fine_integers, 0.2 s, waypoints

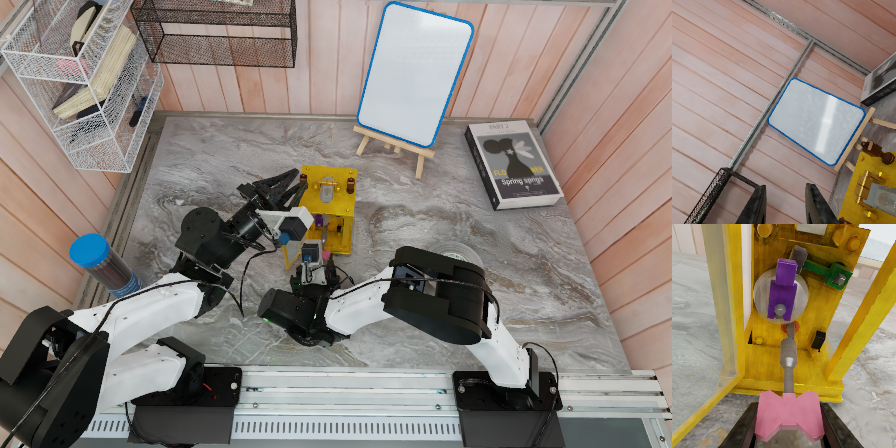R 262 57 52, 96 -10 -25, -6 -99 16, 35. L 290 99 288, 69 -69 20, -22 -47 -86, 25. Camera -151 41 839, 54 -2 -84, 1 -100 2
26207,5686,5233,23549,697,18161,3540,28984,9882,28848,-11189,14890,-22584,2513

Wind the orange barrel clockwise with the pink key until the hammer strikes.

26386,5445,5222,23582,548,18172,0,28985,9879,28839,-11211,14861,-22571,2646
